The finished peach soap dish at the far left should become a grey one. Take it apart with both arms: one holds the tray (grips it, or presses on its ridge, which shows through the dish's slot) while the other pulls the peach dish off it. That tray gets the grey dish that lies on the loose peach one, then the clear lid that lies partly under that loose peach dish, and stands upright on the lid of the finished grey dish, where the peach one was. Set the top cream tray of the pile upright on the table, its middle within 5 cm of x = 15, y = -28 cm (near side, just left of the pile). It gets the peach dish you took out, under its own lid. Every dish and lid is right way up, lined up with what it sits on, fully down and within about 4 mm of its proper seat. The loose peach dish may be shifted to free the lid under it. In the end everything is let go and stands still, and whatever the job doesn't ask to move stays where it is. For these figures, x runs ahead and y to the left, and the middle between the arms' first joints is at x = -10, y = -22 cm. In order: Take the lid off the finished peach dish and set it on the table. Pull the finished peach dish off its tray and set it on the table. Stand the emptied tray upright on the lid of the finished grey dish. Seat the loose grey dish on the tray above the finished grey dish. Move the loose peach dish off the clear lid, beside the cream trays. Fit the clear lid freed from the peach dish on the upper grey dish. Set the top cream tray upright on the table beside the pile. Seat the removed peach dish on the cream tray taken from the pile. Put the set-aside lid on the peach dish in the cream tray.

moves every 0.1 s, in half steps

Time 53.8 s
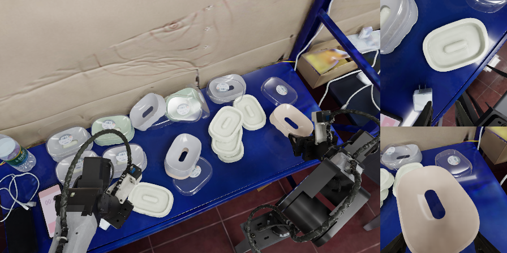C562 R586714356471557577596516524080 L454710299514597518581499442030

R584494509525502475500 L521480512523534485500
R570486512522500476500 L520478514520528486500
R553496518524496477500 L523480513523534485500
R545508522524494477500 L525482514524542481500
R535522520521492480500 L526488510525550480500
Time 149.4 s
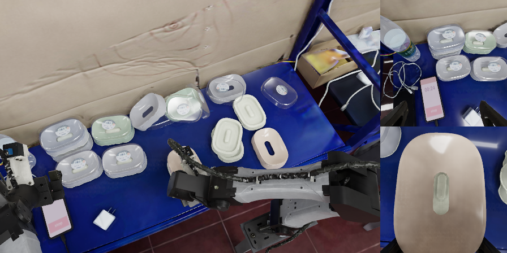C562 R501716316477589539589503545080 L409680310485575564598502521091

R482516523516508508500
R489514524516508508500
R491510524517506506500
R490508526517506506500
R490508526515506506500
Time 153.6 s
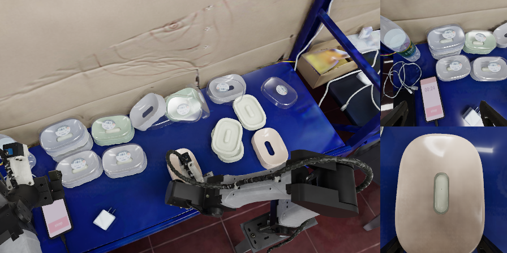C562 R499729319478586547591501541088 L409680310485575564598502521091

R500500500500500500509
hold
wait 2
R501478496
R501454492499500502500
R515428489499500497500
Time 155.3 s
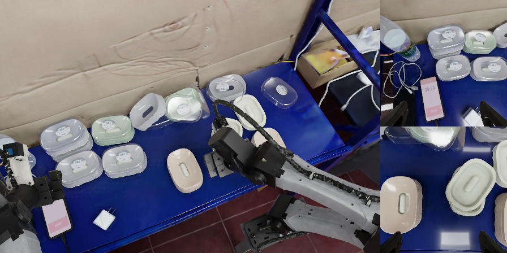C562 R521704333475586545592506539092 L409680310485575564598502521091

R525486546503464510500
R520484544505464510500
R521484545508466512500
R524482550510466512500
R524484550511468511500
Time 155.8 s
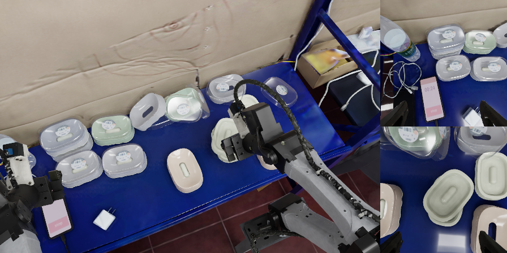C562 R534703345471585544589508545092 L409680310485575564598502521091

R527486551512468509500
R529484554512468509500
R535476560515470510500
R517468551517472511500
R516464553520474510500
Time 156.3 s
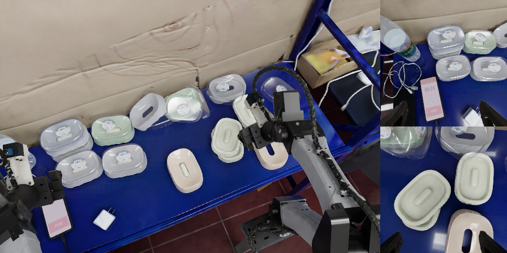C562 R545706354468585541586508550092 L409680310485575564598502521091

R523468556521476508500
R542474563517480506500
R533474553517480506500
R531474553517478506500
R537476555517478506500
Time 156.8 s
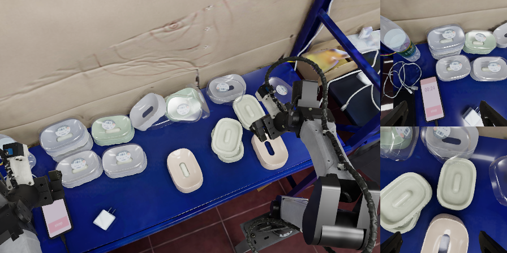C562 R555707361467585542584506553092 L409680310485575564598502521091

R549478562517480506500
R535478548517484506500
R533478547517482506500
R541480550514482508500
R554484559514482508500
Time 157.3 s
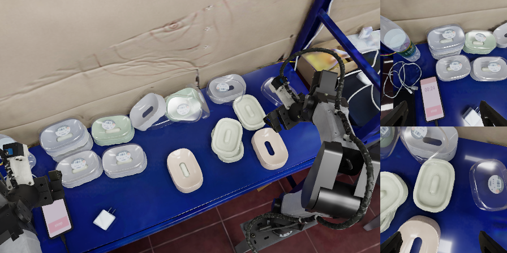C562 R568708371467584543582504557092 L409680310485575564598502521091

R537484542512484509500
R533486536510482508500
R536486540509482510500
R550490549508484512500
R558494550509486510500
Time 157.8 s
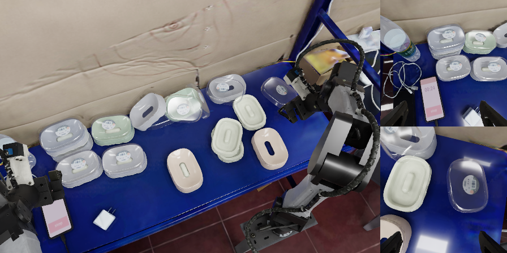C562 R581710379466584542580503560092 L409680310485575564598502521091

R554494549509484510500
R547490546511484511500
R533488536511484511500
R515502523508486512500
R501512513508488514500
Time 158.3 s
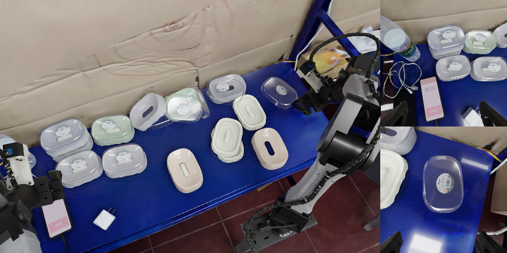C562 R592713387465584542577500563092 L409680310485575564598502521091

R496518509506490513500
R498516510508494512500
R498514510508494512500
R500520511508496514500
R500524511506496513500
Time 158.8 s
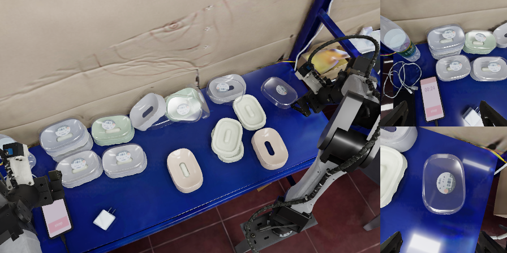C562 R592715387464583542576500565092 L409680310485575564598502521091

R503530510505496515500
R503536508503496514500
R505538504502498516500
R504538501501498515500
R505538498498500516500
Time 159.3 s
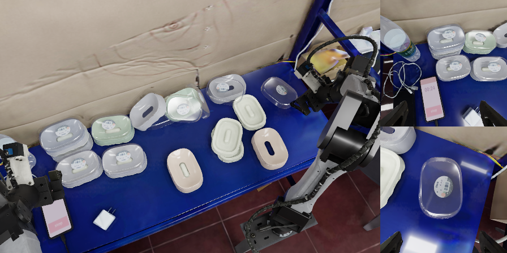C562 R592715389464582544575497566092 L409680310485575564598502521091

R504538495498500516500
R505536493497500518500
R505536491495500518500
R504536491495500518500
R505536491495500518500
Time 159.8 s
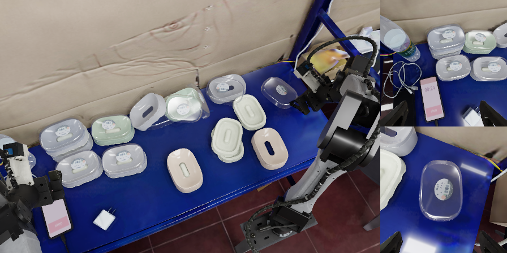C562 R591715390463581545574496567092 L409680310485575564598502521091

R508534490494502515500
R510534491493504512500
R512536490493504512500
R512536490493504512500
R501524492495514513500
R490510494497524514500
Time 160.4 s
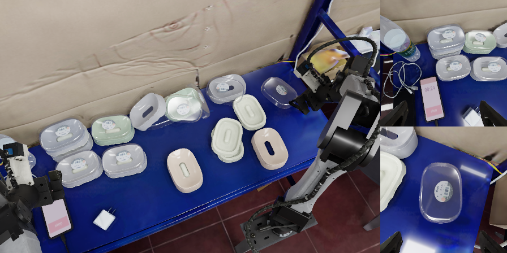C562 R591715391462580546573496568092 L409680310485575564598502521091

R482510491500538517500
R473498486503546520500
R479478494512548513500
R493446519526544504500
R500436532531532497500
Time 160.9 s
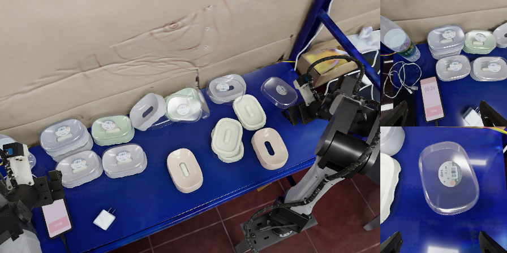C562 R587724384466579551589509545092 L409680310485575564598502521091

R499448532527524497500
R496458526522520498500
R493462519520518497500
R492458516521518495500
R492452521521514495500
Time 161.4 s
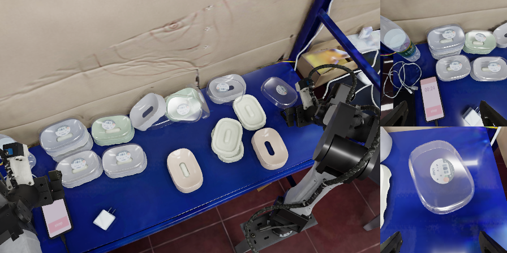C562 R587726384473576559595509531092 L409680310485575564598502521091

R494446526522508493500
R496444528520504493500
R494446526517500494500
R491448522516498493500
R490450520516498493500
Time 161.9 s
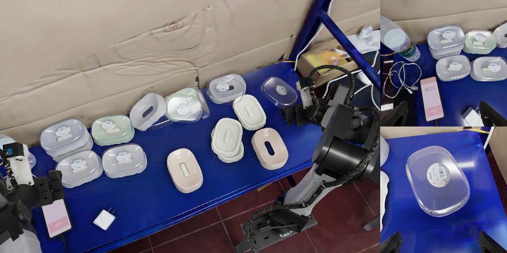C562 R587724386476574563596507528092 L409680310485575564598502521091

R493454519513498494500
R498470512510498495500
R500488504
hold
hold
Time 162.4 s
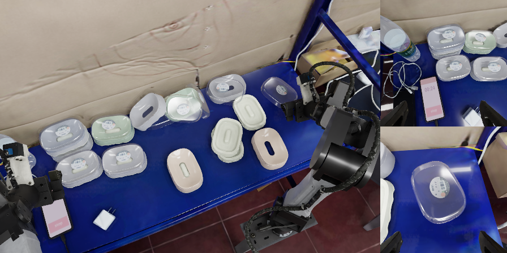C562 R587720388477571567596503529092 L409680310485575564598502521091

hold
R498512510
R495526518
R494538528
R495548530
R497544529
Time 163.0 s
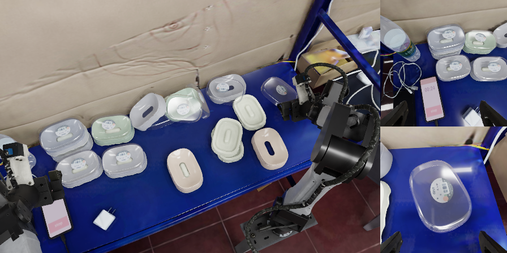C562 R585723390476571566595503530092 L409680310485575564598502521091

R503528525
R505518526
R505514526
R503518525
R502522522
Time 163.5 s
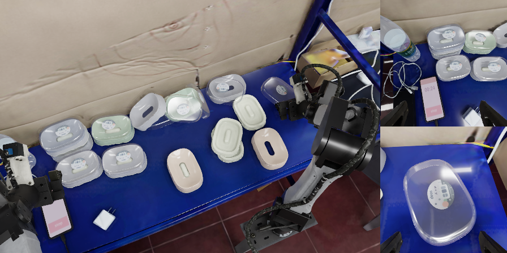C562 R584727393477571567595503530092 L409680310485575564598502521091

R502522522
R501522520
R502518518
R503514514
R505510510
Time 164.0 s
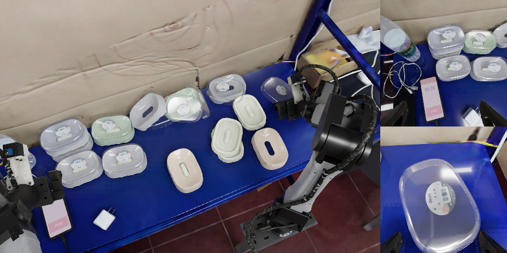C562 R584729395477571567595503530092 L409680310485575564598502521091

R505508510
R505510508
R504510506
R501506503
hold
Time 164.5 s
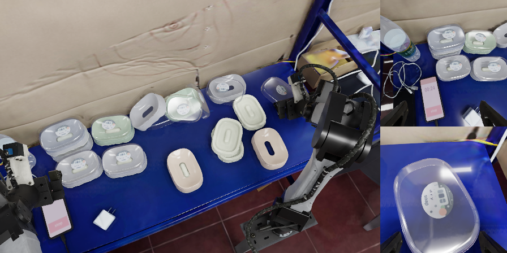C562 R584731396477571567596503529092 L409680310485575564598502521091

hold
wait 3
R498502499500500500494
R498502499500500500494
R500502500500500500489
R501502498500500500489
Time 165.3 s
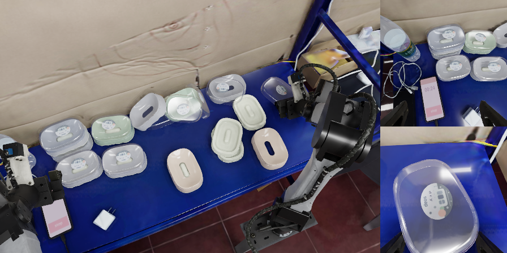C562 R584730396477571567596503529084 L409680310485575564598502521091

R501502498500500500489
R501502498499500502489
R501502498499500502494
R501502498499500502494
R501502498500500500494
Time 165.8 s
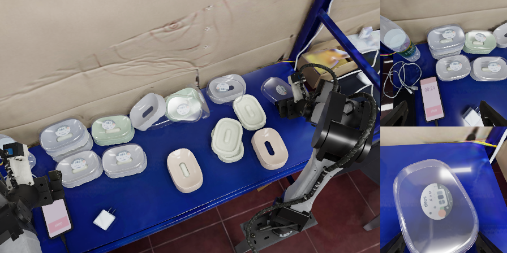C562 R584730396477571567596503529083 L409680310485575564598502521091

R501502498500500500504
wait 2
R500480500500500500500
R501458503505500498500
R499430485500502500500
R498404465495502502500
R489374455
R479364449498504499500
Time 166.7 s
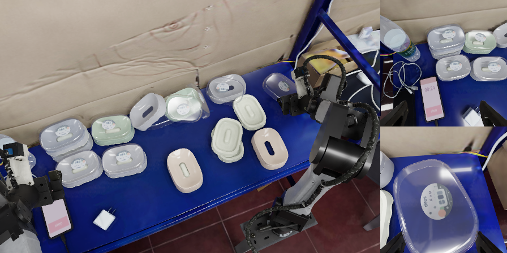C562 R583717393477571567596503529083 L409680310485575564598502521091

R460400437499508497500
R446438430498512495500
R443476431496514494500
R443500427491516496500
R450502429491518496500
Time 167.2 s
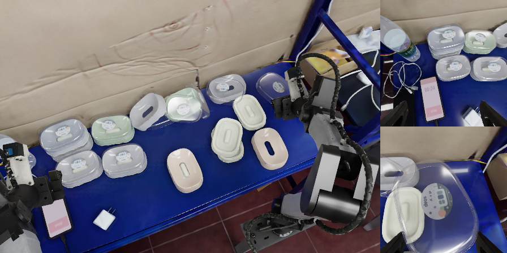C562 R572706382482571568597500525083 L409680310485575564598502521091

R450498429493520495500
R467496447497518497500
R469496447497518497500
R467498442495520496500
R452498430495520496500
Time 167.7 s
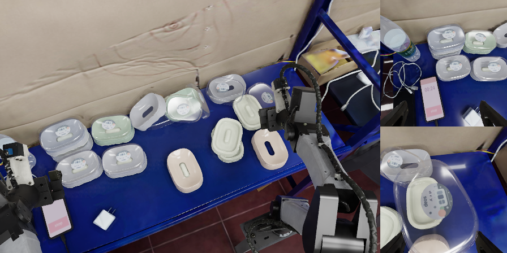C562 R563706373487573567598499520083 L409680310485575564598502521091

R470498445497518497500
R474498449499520497500
R471500446500522496500
R463498445501518496500
R461492444505520498500
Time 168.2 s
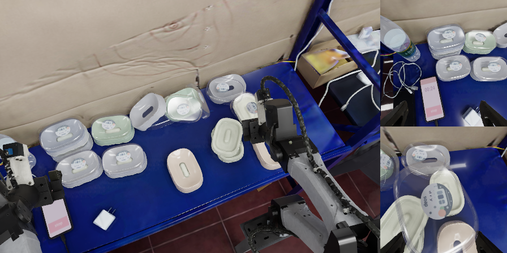C562 R550704362489573568598498518083 L409680310485575564598502521091

R467494447506524496500
R479498455504522495500
R480500456506524496500
R480498456508526497500
R483496461508522497500
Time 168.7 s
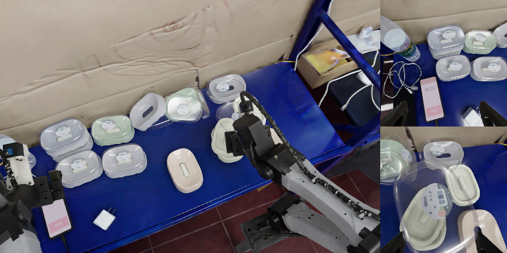C562 R536704352491572569599497516083 L409680310485575564598502521091

R481496461507522498500
R478496462507524498500
R466490461509520499500
R460484463512520502500
R462482464511522504500
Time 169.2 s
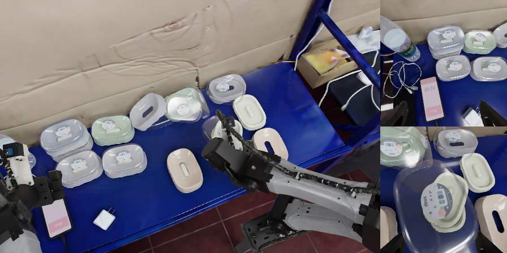C562 R525707342494573568599495514083 L409680310485575564598502521091

R459484461510520506500
R475482475510520506500
R476484474509520504500
R469486469509520504500
R454488459507516503500
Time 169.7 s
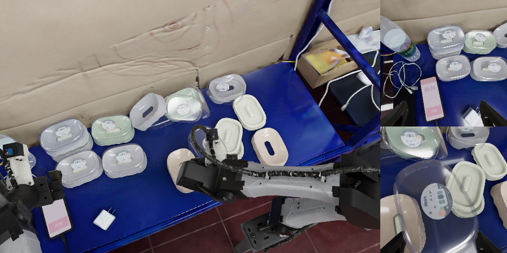C562 R513709333495574567599497510083 L409680310485575564598502521091

R473486475509516504500
R476484480511516504500
R467482479513516505500
R448484469512514507500
R461482479512512507500
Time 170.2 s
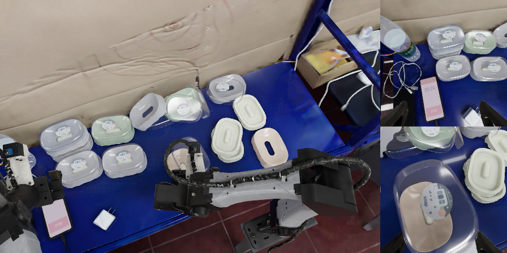C562 R500710325495575566600502504083 L409680310485575564598502521091

R478492485513512505500
R488500491515510501500
R488506491513508499500
R491500496513506499500
R497496503513504499500
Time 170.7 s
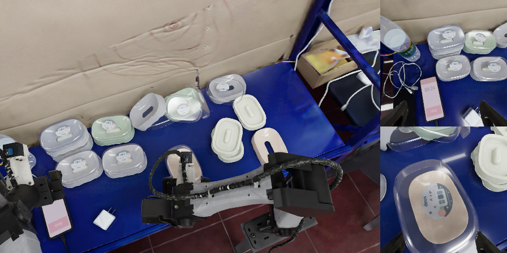C562 R496715321497575566600504499083 L409680310485575564598502521091

R501496509513502501500
R505498510513500499500
R506500511513500499500
R513504511513500494500
R517508511514500492500
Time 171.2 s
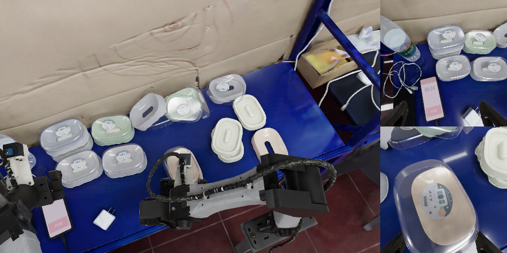C562 R494717321496575566600506498083 L409680310485575564598502521091

R517508511514500492500
R517500511514500492500
R517494511513498494500
R517488511513498494500
R519488512514498492500
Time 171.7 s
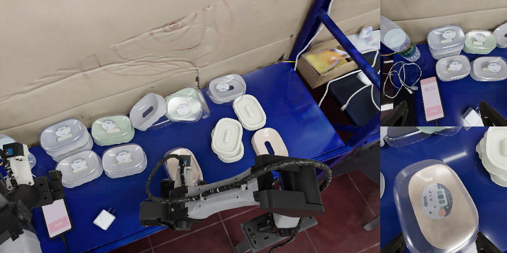C562 R494720321497575567600506498083 L409680310485575564598502521091

R518486509512498492500
R518486509512498492500
R518488509511498494500
R516490508508500495500
R511490504506500496500
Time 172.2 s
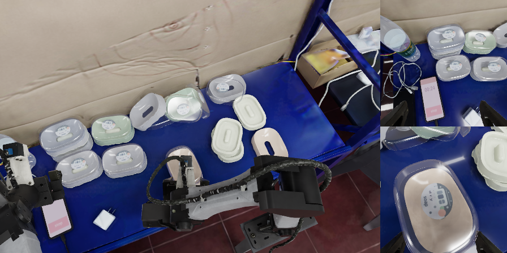C562 R496719322499571570600503499083 L409680310485575564598502521091

R504490501
R500492500
R496494499
R496496500
R496498499
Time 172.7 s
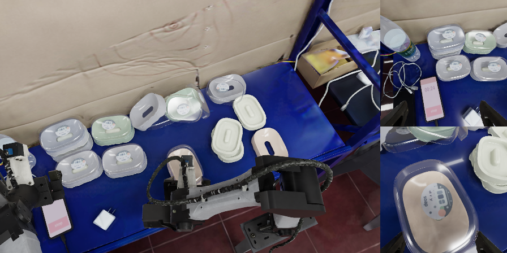C562 R497718323499571571600503499083 L409680310485575564598502521091

R496498499
R496498499
R496500499
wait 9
R498506499
R499512497497498501500
R499518497
R501524498
R505528498
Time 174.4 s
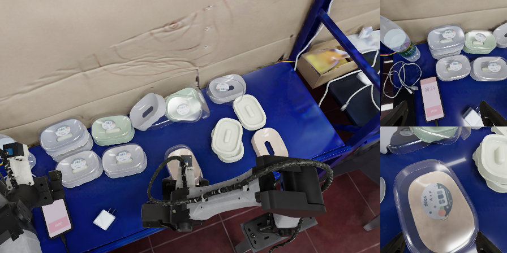C562 R495718322497570571600506499083 L409680310485575564598502521091

R509530499
R511532498498498493500
R511530498499498491500
R513530499499498491500
R513526499499498491500
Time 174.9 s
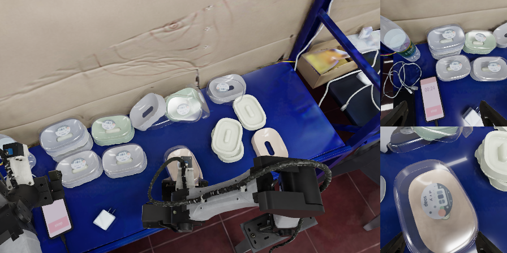C562 R494720322496570571600507499083 L409680310485575564598502521091

R515524499499498491500
R513522499499498491500
R515522499499498491500
R513518501499498491500
R507512498
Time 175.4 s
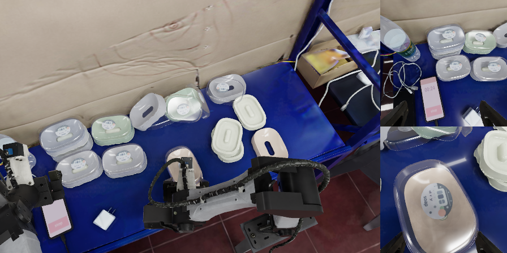C562 R495721322496570571600505500083 L409680310485575564598502521091

R500500500500500500500
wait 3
R503498499500500500500
R503494499
R507494498498502499500
R511494498497502497500
R510494497
R510494497
R507494498
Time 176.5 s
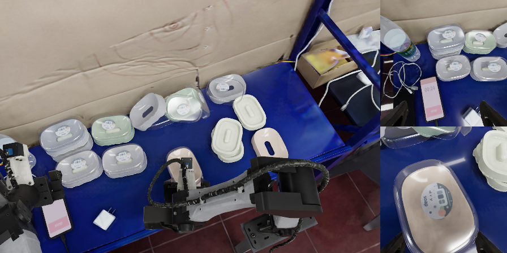C562 R496721322498571571600503500083 L409680310485575564598502521091

R504492500
R504492500
R504492500
R504492501
R500492500
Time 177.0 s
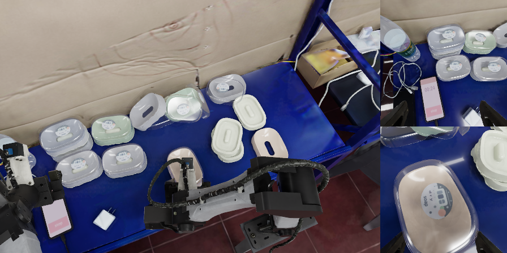C562 R497722322499571571600502500083 L409680310485575564598502521091

R498492499
R497492501
R496492500
R496496500
R496498500
